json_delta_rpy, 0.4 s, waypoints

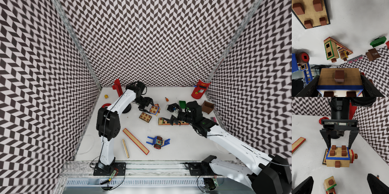R 298 -64 212, 51 75 -42, 86 -41 31, 89. L 362 34 150, -12 -64 -76, 83 -48 27, 64. Camera -44 66 797, 63 1 -78, 0 -100 -1

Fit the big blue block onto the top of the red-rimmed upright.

{"right": {"position": {"x": 7.5, "y": 8.6, "z": -15.1}, "rotation": {"roll": 0.0, "pitch": 0.4, "yaw": -1.5}, "grip": 0.98}, "left": {"position": {"x": -7.0, "y": -13.8, "z": 12.9}, "rotation": {"roll": -4.3, "pitch": 0.4, "yaw": 1.1}, "grip": 0.25}}
